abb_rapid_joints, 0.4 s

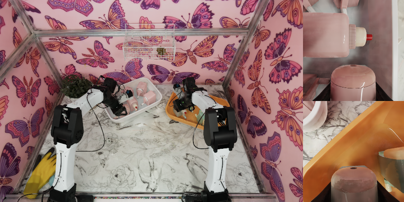R joints 8 120 93 -38 -8 -17, 492 -218 78, 40 20 -89, 43 -90 -1, 56. L joints -16 130 107 -50 20 41, 473 113 64, 19 -41 -89, -87 -50 5, 56. Camera -132 -60 879, 64 1 -77, 0 -100 -1
T_ROB_R: MoveAbsJ [7.7,120.2,93.0,-38.1,-7.7,-16.6], vmax, fine, tool0;
T_ROB_R: g_MoveTo 56.3;
T_ROB_L: MoveAbsJ [-16.0,130.0,107.1,-50.0,20.4,40.8], vmax, fine, tool0;
T_ROB_L: g_MoveTo 56.2;

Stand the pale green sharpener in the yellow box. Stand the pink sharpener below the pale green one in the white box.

T_ROB_R: MoveAbsJ [7.5,120.6,89.5,-33.0,-8.0,-16.7], vmax, fine, tool0;
T_ROB_R: g_MoveTo 16.2;
T_ROB_L: MoveAbsJ [-15.8,128.7,104.2,-45.8,19.9,40.1], vmax, fine, tool0;
T_ROB_L: g_MoveTo 15.3;
